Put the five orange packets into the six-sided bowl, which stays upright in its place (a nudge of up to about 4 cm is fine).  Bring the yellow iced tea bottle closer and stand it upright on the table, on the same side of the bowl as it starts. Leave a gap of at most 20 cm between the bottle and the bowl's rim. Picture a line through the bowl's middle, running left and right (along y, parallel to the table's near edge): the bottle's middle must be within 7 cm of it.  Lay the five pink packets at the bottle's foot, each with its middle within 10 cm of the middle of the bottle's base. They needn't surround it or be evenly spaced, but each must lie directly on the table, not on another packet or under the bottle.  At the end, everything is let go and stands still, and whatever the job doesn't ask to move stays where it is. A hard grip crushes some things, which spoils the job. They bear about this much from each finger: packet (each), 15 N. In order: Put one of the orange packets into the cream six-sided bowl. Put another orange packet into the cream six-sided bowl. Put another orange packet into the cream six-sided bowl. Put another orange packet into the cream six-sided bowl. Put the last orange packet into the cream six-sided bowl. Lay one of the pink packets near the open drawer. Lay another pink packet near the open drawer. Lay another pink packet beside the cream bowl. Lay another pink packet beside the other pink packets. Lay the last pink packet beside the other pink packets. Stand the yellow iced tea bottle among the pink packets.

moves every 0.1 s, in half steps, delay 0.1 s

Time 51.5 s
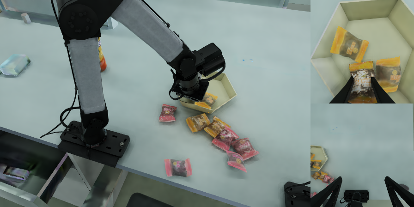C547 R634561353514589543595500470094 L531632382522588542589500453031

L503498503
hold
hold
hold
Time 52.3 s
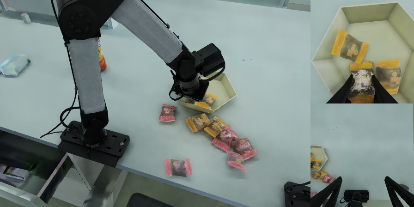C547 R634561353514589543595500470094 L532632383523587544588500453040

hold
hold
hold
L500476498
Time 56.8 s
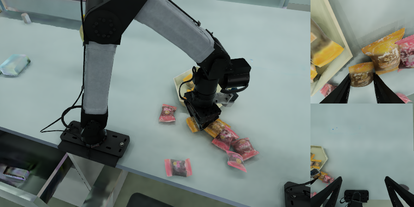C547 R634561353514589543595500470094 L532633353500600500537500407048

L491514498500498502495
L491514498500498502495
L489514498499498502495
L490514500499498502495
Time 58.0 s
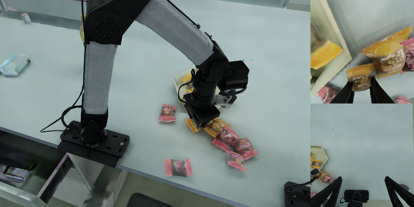C547 R634561353514589543595500470094 L532635353500600500538500407030

hold
L500500500500500500509
hold
hold
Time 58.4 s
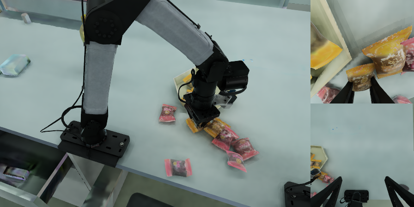C547 R634561353514589543595500470094 L532635353500600500538500407030

hold
L498474500
L500446500
L500402500
L504360501
L509364510501510496500
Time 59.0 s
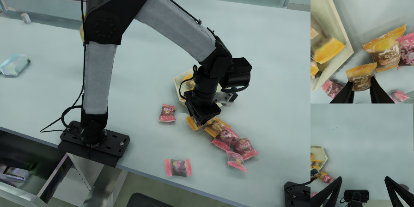C547 R634561353514589543595500470094 L532630353498600500538501407030

L504386517501520498500
L514436550501552504500
L528466580499582506500
L553484608499610506500
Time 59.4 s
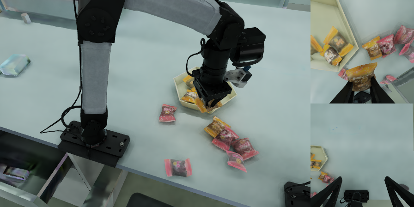C547 R634561353514589543595500470094 L537614358502600500527500404030

L564494618501632506500
L565492616500642502500
L562486610500644502500
L543504584500620502500
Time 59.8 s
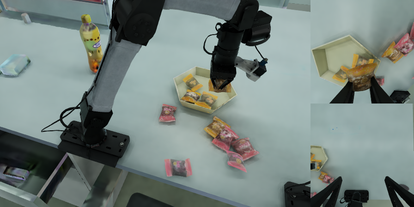C547 R634561353514589543595500470094 L550615378501600500472500404030

L524526558501596504500
L499556523498564507500
L498572509499540504500
L501572506500522500500
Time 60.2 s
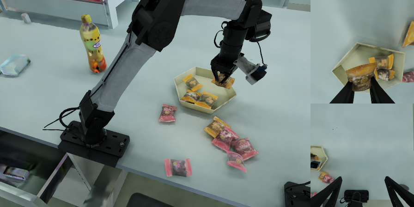C547 R634561353514589543595500470094 L554622387499600499435499424030

L504568507501512498500
L511544512503508495500
L511524512502506493500
L511508510503504495500
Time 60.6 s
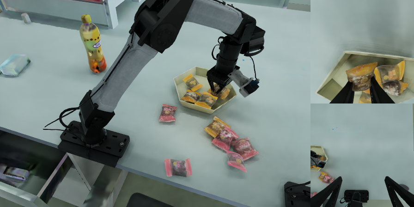C547 R634561353514589543595500470094 L553632387497600499431497428030

L504502509
L501500506
L499500506
L499500506
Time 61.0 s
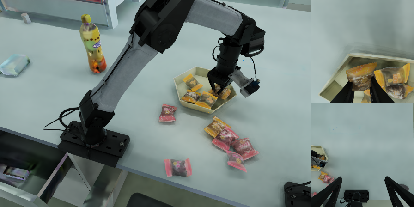C547 R634561353514589543595500470094 L554632387499600500430499428030

L499500504
L499500504
L499498504
L499498504
hold
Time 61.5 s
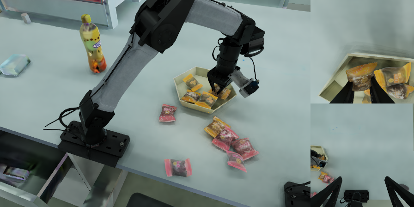C547 R634561353514589543595500470094 L554633388498600500430499429030

hold
hold
hold
L502498500500500498514
L502498500500500498514
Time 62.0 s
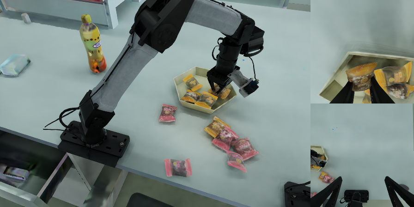C547 R634561353514589543595500470094 L554633388498600500430499429033

L502498500500500498509
hold
hold
hold
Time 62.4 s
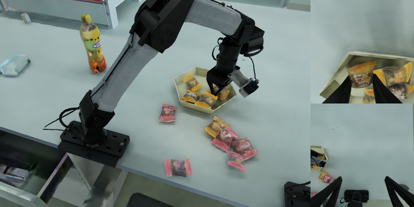C547 R634561353514589543595500470094 L554633388499600500430499429044

L500470500
L500440498
L500398498
L497366495
L484386467
L469420440497500505500
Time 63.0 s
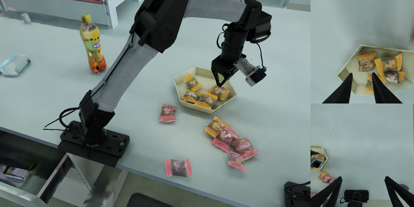C547 R634561353514589543595500470094 L557622389501600501430502429044

L453458392496500509532
L456470362497500505532
L462474347500498500517
L472474352502494493500
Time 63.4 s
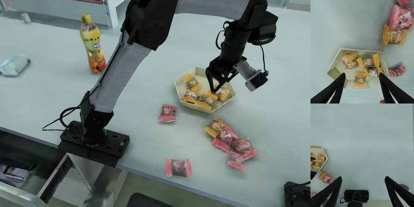C547 R634561353514589543595500470094 L550616374495600499428496431075

L480498377504490491500
L485526395502488491500
L494544434502488491500
L504550464502488489500
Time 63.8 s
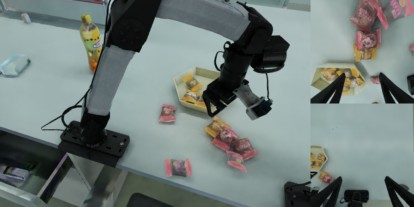C547 R634561353514589543595500470094 L545619353494600500426495433075

L514528488501490487500
L517512496501492487500
L516498496501496487500
L507496494500496492500
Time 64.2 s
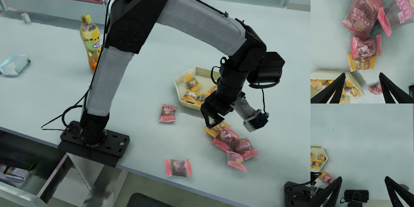C547 R634561353514589543595500470094 L545625350496600500428498430075

L501494494
L502490493
L501488494
L499488494
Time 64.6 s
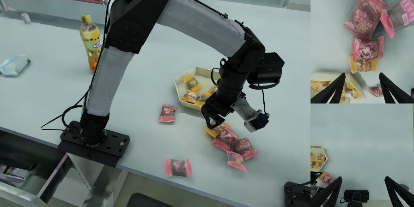C547 R634561353514589543595500470094 L546626350498600500429499430075

L499488494
L499488496
L501490498
L500496498
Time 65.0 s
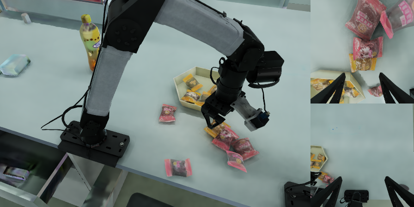C547 R634561353514589543595500470094 L546625350499600500430499429075

hold
hold
hold
hold
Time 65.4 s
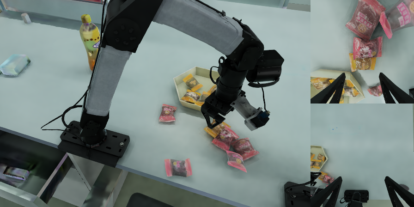C547 R634561353514589543595500470094 L545624350499600500430500428075

L500512500
L498524500
L498540500
L500552502
L504552501
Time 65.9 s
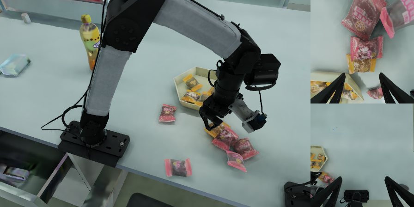C547 R634561353514589543595500470094 L544627350499600500430499428075

L507552502
L507544502
L504540501
L502532501501500504495
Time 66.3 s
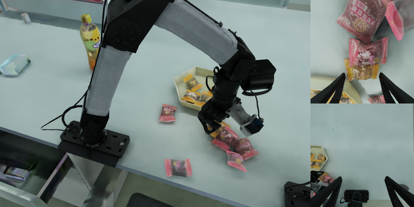C547 R634561353514589543595500470094 L545631350502600500430501428075

L500528500501500506495
L498526500499500506495
L496526501500500508495
L496526501500500508495
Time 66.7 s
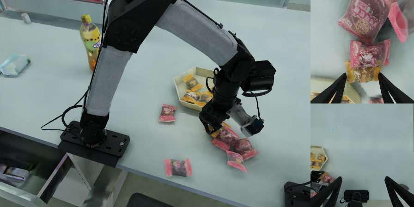C547 R634561353514589543595500470094 L545632350502600500430502428069

L496524501500500508495
L498518500501500506495
L502506501500500502495
L504498501501500498495
